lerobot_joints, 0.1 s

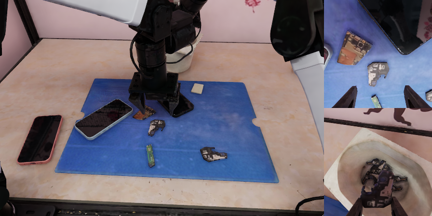R joints 29 135 126 -40 1 16, 538 -12 143, 58 30 -76, 27 -95 -17, 37. L joints -46 112 85 -59 1 -42, 258 26 61, 4 -5 -100, -9 -99 5, 62. Camera -154 -1 445, 74 3 -68, 4 -100 0
{"right_j1.pos": 28.8, "right_j2.pos": 134.9, "right_j3.pos": 125.8, "right_j4.pos": -40.4, "right_j5.pos": 1.2, "right_j6.pos": 16.3, "right_grip.pos": 40, "left_j1.pos": -46.0, "left_j2.pos": 111.7, "left_j3.pos": 84.9, "left_j4.pos": -59.1, "left_j5.pos": 1.0, "left_j6.pos": -41.6, "left_grip.pos": 67}

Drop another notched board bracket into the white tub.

{"right_j1.pos": 28.0, "right_j2.pos": 136.8, "right_j3.pos": 126.1, "right_j4.pos": -34.9, "right_j5.pos": 0.9, "right_j6.pos": 16.0, "right_grip.pos": 0, "left_j1.pos": -46.5, "left_j2.pos": 115.4, "left_j3.pos": 86.0, "left_j4.pos": -61.0, "left_j5.pos": 0.7, "left_j6.pos": -41.9, "left_grip.pos": 67}
